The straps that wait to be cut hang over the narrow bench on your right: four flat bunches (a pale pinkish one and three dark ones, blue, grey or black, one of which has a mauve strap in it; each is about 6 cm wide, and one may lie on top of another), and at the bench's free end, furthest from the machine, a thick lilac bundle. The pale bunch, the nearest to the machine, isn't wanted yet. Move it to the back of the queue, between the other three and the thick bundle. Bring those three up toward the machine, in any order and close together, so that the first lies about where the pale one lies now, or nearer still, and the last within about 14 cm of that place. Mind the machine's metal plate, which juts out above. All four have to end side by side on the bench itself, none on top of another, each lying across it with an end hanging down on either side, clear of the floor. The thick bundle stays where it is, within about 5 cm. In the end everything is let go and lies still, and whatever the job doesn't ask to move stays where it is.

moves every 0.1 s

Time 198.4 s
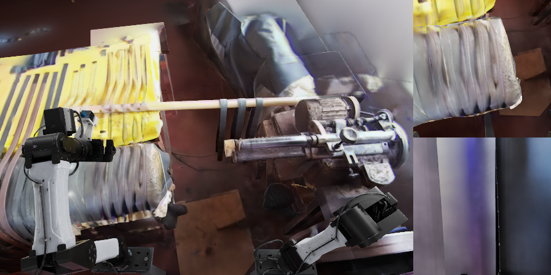C557 R647750314534593511508508401023 L412663350502587549600499496094

R499485502
R499486502
R499486502
R500487502
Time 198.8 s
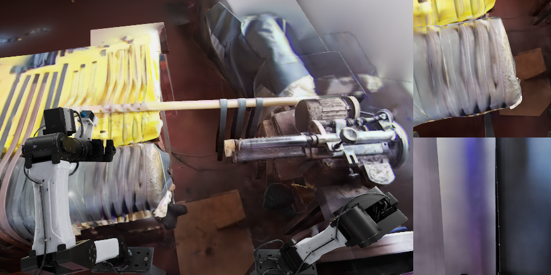C557 R647749314533594510508508401023 L412663350502587549600499496094

R500487502
R500487502
R500488502
R500488502
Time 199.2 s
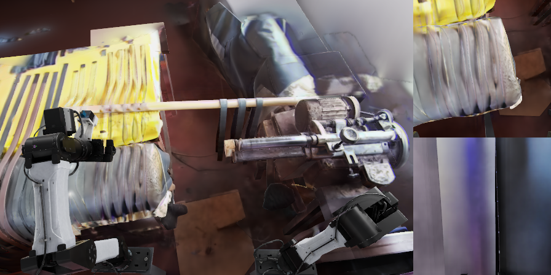C557 R647749314533594510508508401023 L412663350502587549600499496094

R501490502
R502493502
R504496502
R505497502
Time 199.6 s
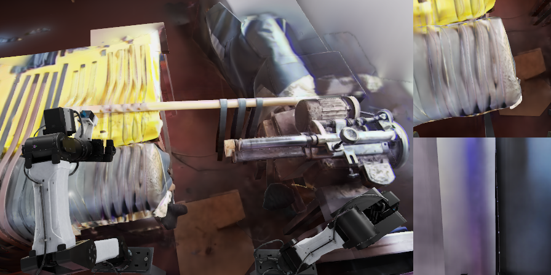C557 R646747314532594511509508401023 L412663350502587549600499496094

R505498501
R504498501
R504498502
R504498502
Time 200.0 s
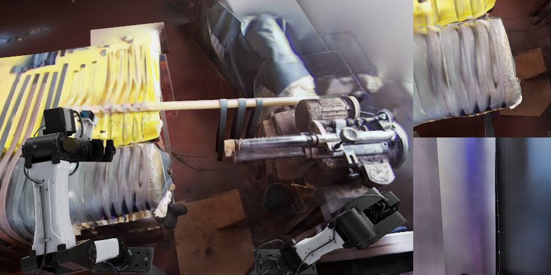C557 R646747314532594511509508401023 L412663350502587549600499496094

R504498502
R504498501
R504498501
R504498502
